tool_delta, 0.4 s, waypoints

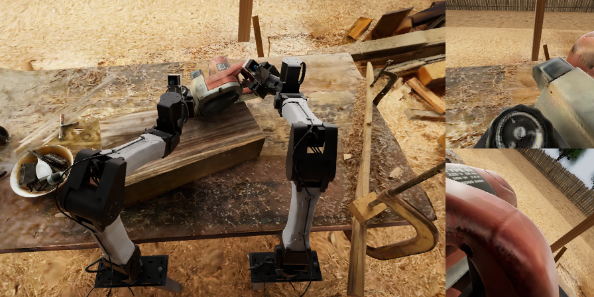R 92 599 703, -61 23 76, 58 -53 62, 58. L -147 613 617, 3 22 98, 100 0 -3, 50. Camera 826, -1 84 54, 100 1 0

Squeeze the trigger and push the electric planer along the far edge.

R501497500502501500494 L502498497502500501489
